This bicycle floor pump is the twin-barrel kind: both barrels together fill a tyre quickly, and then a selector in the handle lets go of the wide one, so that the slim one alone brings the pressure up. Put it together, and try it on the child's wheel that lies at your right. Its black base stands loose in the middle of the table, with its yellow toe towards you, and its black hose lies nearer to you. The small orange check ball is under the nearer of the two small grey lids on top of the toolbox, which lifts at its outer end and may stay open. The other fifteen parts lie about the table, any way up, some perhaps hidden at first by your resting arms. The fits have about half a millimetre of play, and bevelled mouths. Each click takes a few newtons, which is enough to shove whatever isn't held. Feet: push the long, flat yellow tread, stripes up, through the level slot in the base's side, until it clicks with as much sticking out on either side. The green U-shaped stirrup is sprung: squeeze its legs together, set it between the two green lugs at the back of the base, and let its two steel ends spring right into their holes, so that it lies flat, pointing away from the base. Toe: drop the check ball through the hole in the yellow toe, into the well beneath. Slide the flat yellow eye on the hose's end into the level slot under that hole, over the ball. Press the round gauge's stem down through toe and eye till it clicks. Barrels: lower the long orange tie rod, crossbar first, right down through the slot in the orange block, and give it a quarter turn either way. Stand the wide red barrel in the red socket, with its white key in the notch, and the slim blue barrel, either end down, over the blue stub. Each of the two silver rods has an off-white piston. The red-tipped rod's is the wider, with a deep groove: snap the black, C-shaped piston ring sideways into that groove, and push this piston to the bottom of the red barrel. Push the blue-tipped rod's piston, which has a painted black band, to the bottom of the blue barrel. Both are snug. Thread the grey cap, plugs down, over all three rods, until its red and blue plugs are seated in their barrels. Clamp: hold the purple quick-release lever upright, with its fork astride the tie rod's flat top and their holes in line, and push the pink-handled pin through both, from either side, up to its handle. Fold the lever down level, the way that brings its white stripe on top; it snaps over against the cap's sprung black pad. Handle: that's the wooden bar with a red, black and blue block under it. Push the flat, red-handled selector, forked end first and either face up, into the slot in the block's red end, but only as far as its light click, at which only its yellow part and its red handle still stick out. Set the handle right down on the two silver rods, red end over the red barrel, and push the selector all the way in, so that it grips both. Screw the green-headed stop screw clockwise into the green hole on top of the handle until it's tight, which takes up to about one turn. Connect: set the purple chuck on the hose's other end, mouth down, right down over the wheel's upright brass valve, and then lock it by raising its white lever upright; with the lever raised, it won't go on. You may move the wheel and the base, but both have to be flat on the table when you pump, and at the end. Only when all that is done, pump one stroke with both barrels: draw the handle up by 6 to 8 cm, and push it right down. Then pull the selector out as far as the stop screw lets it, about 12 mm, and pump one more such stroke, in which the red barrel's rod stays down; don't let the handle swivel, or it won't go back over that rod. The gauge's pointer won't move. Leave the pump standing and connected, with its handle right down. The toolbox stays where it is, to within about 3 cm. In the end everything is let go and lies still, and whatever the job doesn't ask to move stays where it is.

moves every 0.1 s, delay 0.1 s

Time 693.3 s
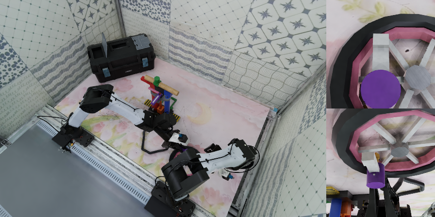C557 R542711324456581540433500426063 L526731339568558455446498416016

L497516502501499504490
L497516502501499504490
L497516502501499504490
L497516502501499504490
L497516502501499503490
L497516501501499504490
L496515502501499504490
L496515502502499504490
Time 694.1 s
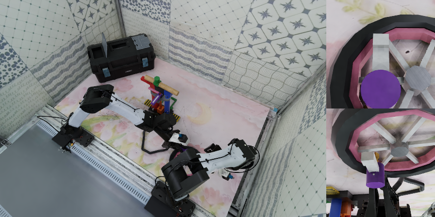C557 R542711324456581540433500426063 L526731339568558454446498416016

L496515502502499504490
R502511503497494496475 L494517502502499505490
R504522506494488491475 L493520502502499506490
R504530508492486489486 L492521502502499507490
R504532506492488489500 L491523502502499507490
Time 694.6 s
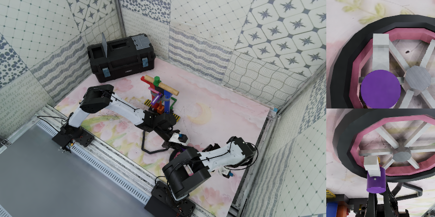C557 R543714326457584533440501420039 L526731339568558454446498416016

R504529502492492492500 L490524502502499508490
R502525500494495494500 L489525502502499508490
R500521500496498496500 L488526502502499509490
R498518499497499497500 L488527502502499509490
R497516500497500498500 L487528502502499509490
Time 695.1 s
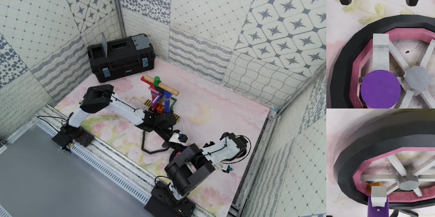C557 R542722328460588526446501416039 L526731339568557454446498416016

R498512499 L487528502502499509490
R499509498 L486530502502499510490
R499507497 L485532502502499511490
R499506497 L483534502502499512490
R498506496 L482536503503499513490
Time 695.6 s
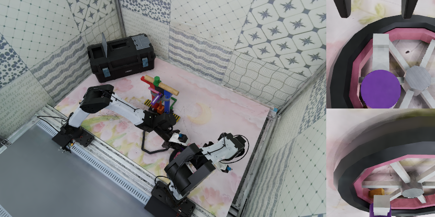C557 R543723329461588527446502416039 L526731339568557454446498416016

R498506496 L482536503503499513490
R498506496 L482536503502499513490
R498506496 L482536502502499513490
R498506496 L482536502502499513490
R498506496 L482536503503499513490
R498505497 L482536503503499513490
R498503498 L482536502502499513490
R499502499 L482536502502499513490
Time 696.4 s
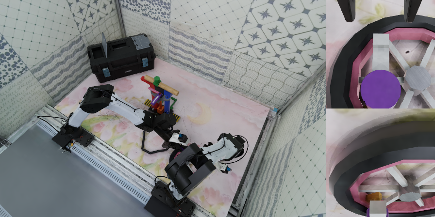C557 R542725328461589525446500416039 L526731339568557454446498416016

L482536502502499513490
L482536503502499513490
L482536502502499513490
L482536503503499513490
R497505501500500500489 L482536503503499513490
R496508502500500500489 L482536503502499513490
R496508502500500500494 L482536502502499513490
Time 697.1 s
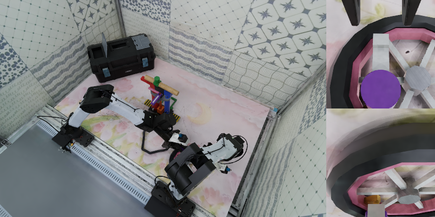C557 R541726328461589524446499416029 L526731339568557454446498416016

R498507503 L482536502502499513490
R499507504 L482536503503499513490
R498508504 L482536503503499513490
R499506503 L482536502502499513490
R499506504 L482536502502499513490
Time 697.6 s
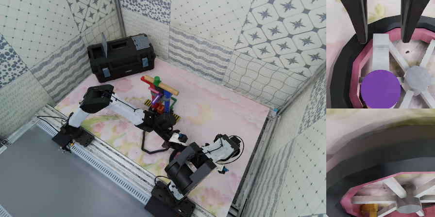C557 R540729328461589523447499415029 L526731339568557454446498416016

R499507504 L482536502502499513490
R499506503 L482536502502499513490
R500503502 L482536502502499513490
R501500503 L482536503503499513490
R501500502 L482536503503499513490
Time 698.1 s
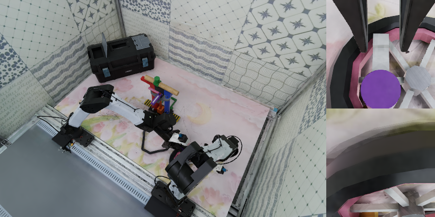C557 R539731329462589523446499416029 L526731339568557454446498416016

L482536503502499513490
L482536502502499513490
L482536502502499513490
L482536503503499513490
L482536503503499513490
R499499501501500500495 L482536503502499513490
R499499501501500500495 L482536502502499513490
R499499501501500500495 L482536502502499513490
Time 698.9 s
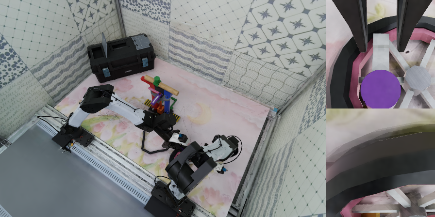C557 R539731329462589524446499416024 L526731339568557454446498416016

R500499501501500500495 L482536503503499513490
R500499501501500500495 L482536503503499513490
R500499501501500500495 L482536503502499513490
R500499501501500500495 L482536502502499513490
R500499501501500501495 L482536502502499513490
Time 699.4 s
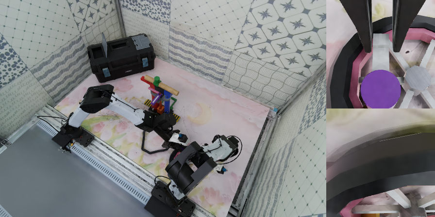C557 R539731329462589524446500416016 L526731339568557454446498416016

R500499501501500500495 L482536502503499513490
R499499501500500501495 L482536503503499513490
R499499500500500501495 L482536503502499513490
R498495501500500500495 L482536502502499513490
R497491502500500500508 L482536502502499513490
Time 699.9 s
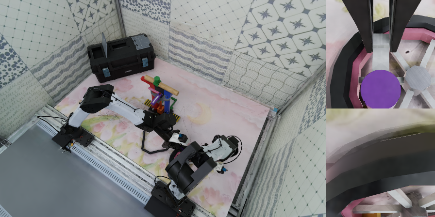C557 R540731329462589524446500416014 L526731339568557454446498416016

R495487503499500499500 L482536502502499513490
R493484504 L482536502502499513490
R491482505 L482536502503499513490
R489479506500500500500 L482536502503499513490
R486478508 L482535502503499513490
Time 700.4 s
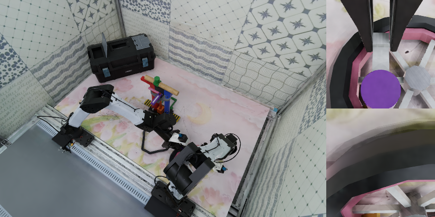C557 R540731329466592520446499416014 L526731339568557454445497416016

R483476510502500502500 L482535503503499513490
R481476511503500503500 L482536503503499513490
R479476512504500504500 L482535503503499513490
R478477513505500506500 L482535502503499513490
R476478514505499507500 L482536503503499513490
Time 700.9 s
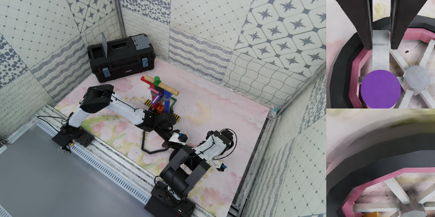C557 R539729329474595515446499416014 L526731340568557454445497416016

R474479516506499508500 L483535503503499513490
R472480516506499508500 L483536503503499513490
R473481515507499510500 L483536503504498512490
R474482515508499511500 L483535502504498512490
R474483515509499513500 L483535502504498512490
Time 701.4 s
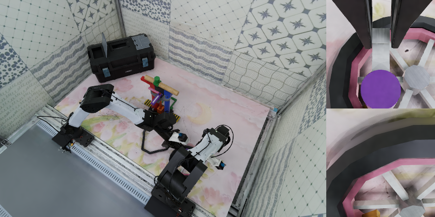C557 R539728330478597513445499416014 L526731340567557453445496417016

R474483515509499513500 L483535502504498512490
R474483515509498512500 L483536502504498512490
R474483514509498512500 L483535502504498512490
R475483514509498512500 L483535502504498513490
R475484514509498513500 L483535502504498513490
R475484514509498513500 L483535502504498513490
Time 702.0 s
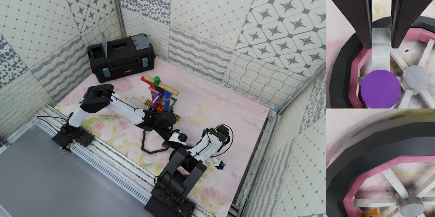C557 R538728330478597513445499416014 L526731340567557453445497417016

R475484514509498513500 L483536502504498513490
R479486511510499515500 L484535502504498513490
R484487509511500517500 L483535502504498513490
R487489506513500519500 L483535502504498513490
R490490504512500519500 L483536502504498513490
R490490504510499515500 L483535502504498513490
R486487507507499512500 L483535502504498513490
R484484508505498508500 L483535502504498513490
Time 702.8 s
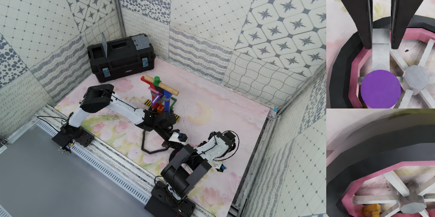C557 R539729330466592521445499417014 L526731340567557453445497417016

R482482508504499507500 L483535502504498513490
R481481509504499507500 L484535502504498513490
R479480510504499507500 L483535502504498513490
R477480511504499507500 L484535503504498513490
R478481511505499508500 L483535502504498513490
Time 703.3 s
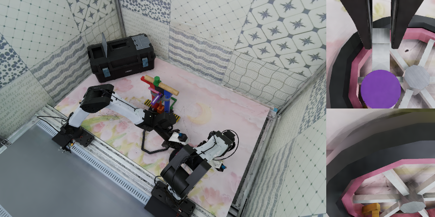C557 R538728330469593519445498416014 L526731340567557453445497417016

R478481510505499509500 L483535502504498513490
R478482510506499511500 L483535502504498513490
R478482510506499511500 L483535502504498513490
R478482510507499511500 L483535502504498513490
R478482510507499511500 L483535502504498513490
R478482510507499511500 L483535502504498513490
R478482510507499511500 L483535502504498513490
R482483510507500510500 L483535502504498513490
R485484510507500510500 L483535502504498513490
R482483511507500510500 L483535502504498513490
R480482512506499509500 L483535502504498513490
R479482513506499509500 L483535502504498513490
R477481514505499508500 L483535502504498513490
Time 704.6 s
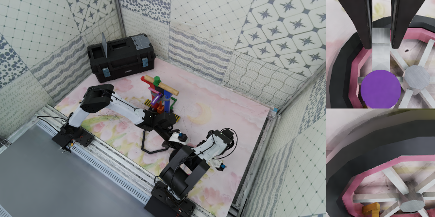C557 R538728330470594517445498416014 L526731340567557453445496417016

R476481514506499508500 L483535502504498513490
R475481515506500508500 L484535502504498512490
R474482516507499509500 L484535502504498512490
R472483517507499510500 L483535503504498512490
R472483517507499510500 L483535502504498512490
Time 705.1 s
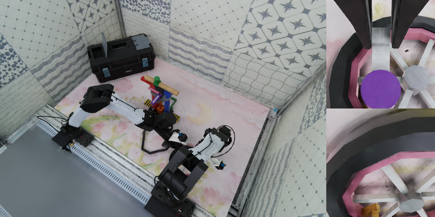C557 R538727330475596514445498416014 L526731340567557453445496417016

R471484518508499511500 L484535502504498512490
R471484517509499512500 L484535502504498512490
R472485517509499513500 L484535502504498512490
R472485517510499514500 L484535502504498512490
R472485517510499514500 L484535502504498512490
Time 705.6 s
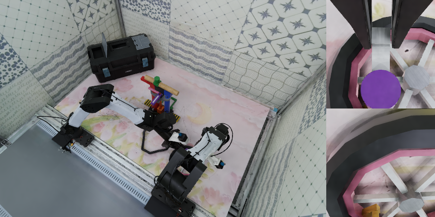C557 R538727330478597512445498417014 L526731340567557453445496417016

R472485517510499514500 L484535502504498512490
R472485517510499514500 L484535502504498512490
R472485517510499514500 L484535502504498512490
R472486517510499514500 L484535502504498512490
R476486515512500518500 L484535502504498512490
R480487512514500521500 L484535502504498512490
R483487510516500524500 L484535502504498512490
R485487509517500525500 L484535502504498512490
R481484510514499521500 L484535502504498512490
R478481512511498516500 L484535502504498512490
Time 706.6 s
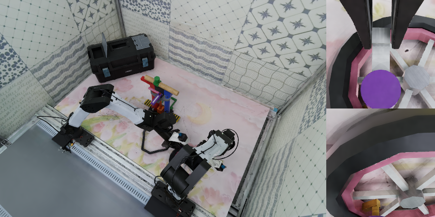C557 R538728330464591521444498417014 L526731340567557453445496417016

R476479513508498513500 L484536502504498512490
R474478514508499513500 L484535502504498512490
R473478514507499513500 L484535502504498512490
R471477515508499513500 L484535502504498512490
R469477516508499513500 L484535502504498512490
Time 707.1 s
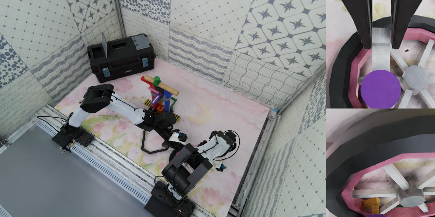C557 R538727331464591521445498416014 L526731340567557453445496417016

R467477517508499514500 L484535502504498512490
R467478517508499514500 L484535502504498512490
R466479517508499515500 L484535502504498512490
R465480517509499515500 L484535501505498512490
R465481517509499515500 L484535501505498512490
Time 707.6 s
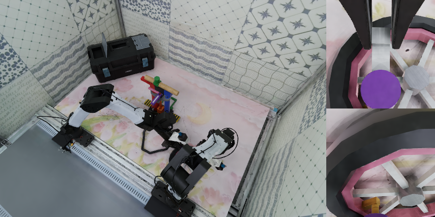C557 R538727331467593518445497417014 L526731340567557453445496417016

R465481517509499516500 L484535501505498512490
R466481517510499517500 L484535501505498512490
R466482517510499517500 L484535501505498512490
R466482517510499517500 L484535501505498512490
R466482516510499517509 L484535501505498512490
R466482516510499517500 L484535501505498512490
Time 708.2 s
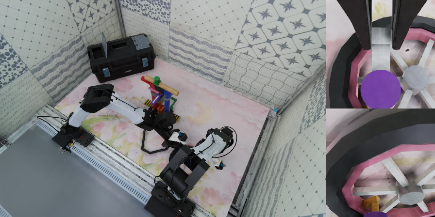C557 R537726331469593518445498417014 L526731340567557453445496417016

R467483516510499517500 L484535501505498512490
R471485513508499516500 L484535501504498512490
R479488508506500512500 L484535501504498512490
R484490504504500509500 L483535501504498512490
R485491504503500508500 L483535501504498512490
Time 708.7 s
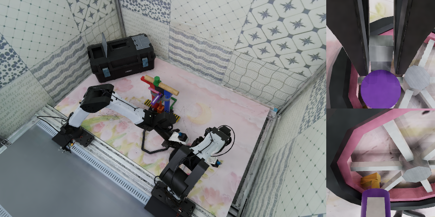C557 R532724335461589523446498416014 L526731340567557453445496417016

R486491503503500508500 L483535501504498512490
R486491503503500508500 L483535501504498513490
R486491503503499508500 L483535501504498513490
R487491503503500507500 L483535501504498513490
R487491502502500507500 L483535501504498513490
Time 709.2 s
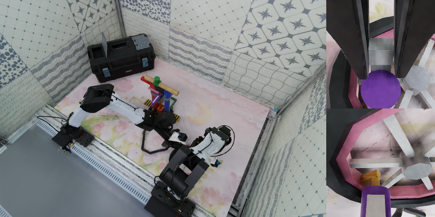C557 R532724335460588524446498416014 L526731340567557453445496417016

R487492502502500507500 L483535501504498513490
R488492502502499507500 L483535501504498513490
R488492502502499506500 L483535501504498513490
R488492502502500506500 L483535501504498513490
R489492501502500506500 L483535501504498513490
R489492501502500506500 L483535501504498513490
R489492501502500506500 L483535501504498513490
R489492501502500506500 L483535501504498513490
R490492501501500506500 L483535501504498513490
R489493502503500508500 L483535501504498513490
R489494503505501511500 L483535501504498513490
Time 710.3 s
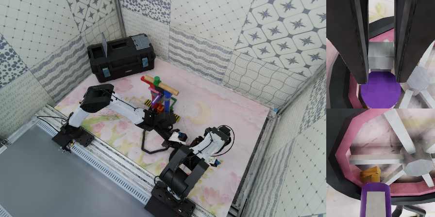C557 R531724335459588525446498416014 L526731340567557453445496417016

R489495504507501513500 L483535501504498513490
R488496506509500515500 L483535501504498513490
R489496505507500512500 L483535501504498513490
R489496505506500509500 L483535501504498513490
R491497503504499506500 L483535501504498513490
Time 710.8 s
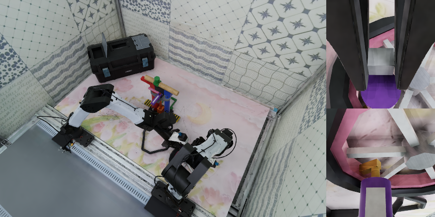C557 R530724336451582530445498417014 L526731340567557453445496417016

R492497502503499505500 L483535501504498512490
R493497502503500505500 L483535501504498513490
R493497502502500505500 L483535501504498513490
R493497502502500505500 L483535501504498513490
R493497502502500505500 L483535501504498513490
R493497502502500505500 L483535501504498513490
R493497502502500505500 L483535501504498513490
R493497502502500505500 L483535501504498513490
R493497502502500505500 L483535501504498513490
R493497502502500505500 L483535501504498513490
R493497502502499504500 L483535501504498513490
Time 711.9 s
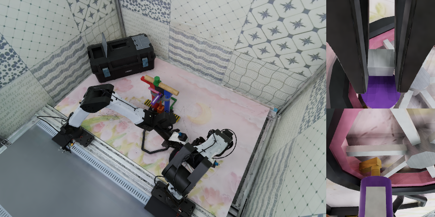C557 R530724336451581531445498417014 L526731340568557453445496417016

R493497502502499504500 L483535501504498513490
R493497502502500504500 L483535501504498513490
R497498501501500502490 L487528501503498510490
R499500500500500501490 L490521502502499508490
R501501500500501500487 L493517502502499506490
R501500500500501500487 L493517502502499506490
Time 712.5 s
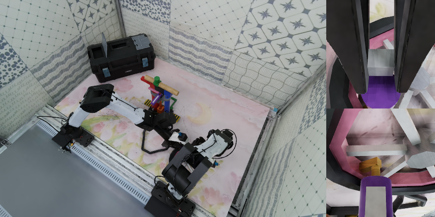C557 R530724336451581531445498417014 L526731340568557453445496417016

R501500500500501500487 L494513502501499505490
L496510502501499504490
L497508501501499503490
L498505501501499502490
L499502501500499501490
L501500501
L501498500500499500490
R501500500500500500523 L501498501500499500527
R501500500500500499523 L501498501500499500527
R501501500499500499519 L501499500500499500522
R503503498498499498500 L501498501
R504503497497500497500 L501498500
R505503497497499497500 L501498501
